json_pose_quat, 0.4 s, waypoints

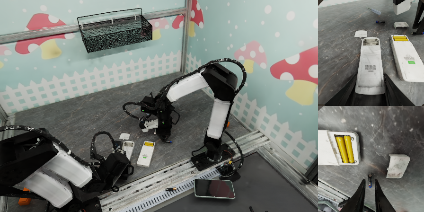R 177 -145 30, -1 -1 -100, 82 -57 0, 19. L 141 77 13, 69 -46 -56, -57 -82 -1, 52. Camera -416 156 759, 71 -33 -63, -43 -90 -1
{"right": {"position": [0.177, -0.145, 0.030], "rotation": [0.002, 0.885, 0.466, -0.007], "gripper": 0.019}, "left": {"position": [0.141, 0.077, 0.013], "rotation": [0.134, 0.842, -0.266, 0.450], "gripper": 0.052}}

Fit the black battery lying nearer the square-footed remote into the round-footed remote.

{"right": {"position": [0.175, -0.147, 0.016], "rotation": [0.001, 0.883, 0.470, -0.004]}, "left": {"rotation": [0.134, 0.842, -0.265, 0.450], "gripper": 0.012}}
